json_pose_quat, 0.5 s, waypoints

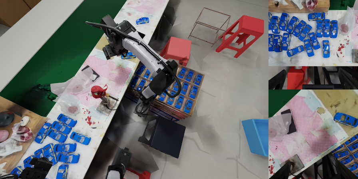R 277 -346 490, 40 -15 -91, -60 -79 -13, 78. L 272 270 549, 48 -1 -88, -1 -100 1, 92. Camera 0 0 1026, 14 -33 -93, -92 -39 0
{"right": {"position": [0.277, -0.346, 0.490], "rotation": [0.004, 0.921, -0.325, 0.216], "gripper": 0.078}, "left": {"position": [0.272, 0.270, 0.549], "rotation": [0.004, 0.969, -0.002, 0.248], "gripper": 0.092}}

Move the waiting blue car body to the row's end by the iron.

{"right": {"position": [0.281, -0.413, 0.433], "rotation": [0.006, 0.770, -0.618, 0.158]}}
